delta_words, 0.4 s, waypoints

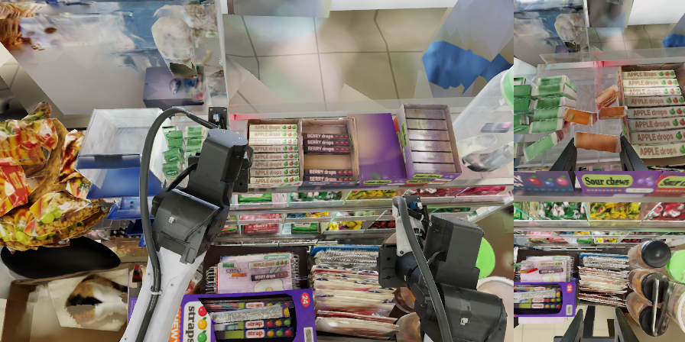R 242 672 144, -1 87 50, 100 0 3, 27. L -68 621 313, 2 67 74, 100 0 -2, 37. Camera 1132, -1 91 41, 100 1 0

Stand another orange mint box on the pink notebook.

R right 0 L right 3 up 7 tipaway 1 ccw 1 close 4
